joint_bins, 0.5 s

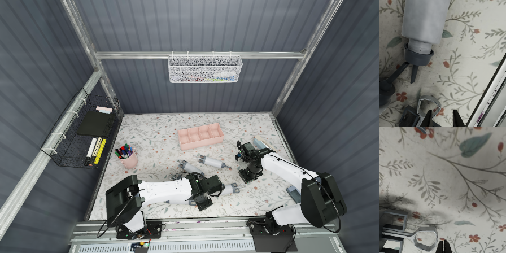R joints 20 82 48 -56 0 -3, 209 -229 57, 0 1 -100, 38 -92 -1, 2. L joints -70 92 58 -43 -1 -3, 109 2 69, 10 -22 -97, -92 -38 -1, 20. Camera -127 74 900, 64 -1 -77, -2 -100 0

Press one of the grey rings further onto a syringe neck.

125 122 123 126 129 147 4 151 153 158 104 138 222 58
